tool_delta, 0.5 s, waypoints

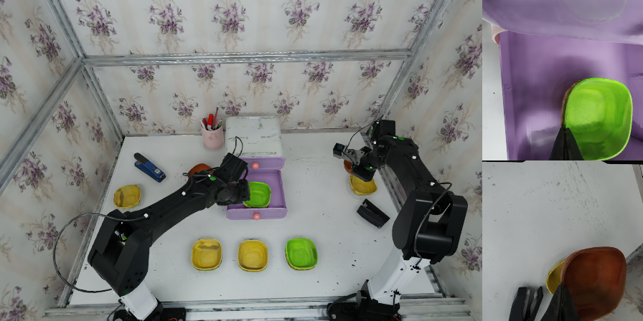R 400 735 565, -6 91 40, 52 -31 80, 2. L 0 742 467, 32 84 43, 94 -34 -2, 2. Camera 877, 0 77 64, 100 0 0

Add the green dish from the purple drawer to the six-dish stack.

R518373449506512476498 L520530402505501493498
